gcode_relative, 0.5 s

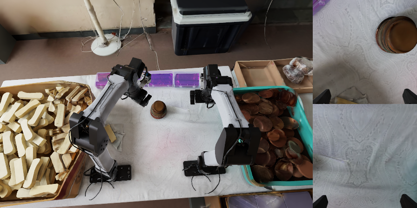R 306 -249 136, 24 -2 -97, -6 -100 1, 94. L 324 72 162, 12 -10 -99, -62 -78 0, 94. Camera -86 -7 872, 47 -1 -88, -6 -100 -2

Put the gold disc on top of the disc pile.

T1 G91 G1 X0.0 Y0.0 Z0.0 A0.0 B0.0 C0.0 S94.1
T2 G91 G1 X-0.1 Y-0.2 Z0.8 A-0.3 B-0.1 C-0.5 S94.6
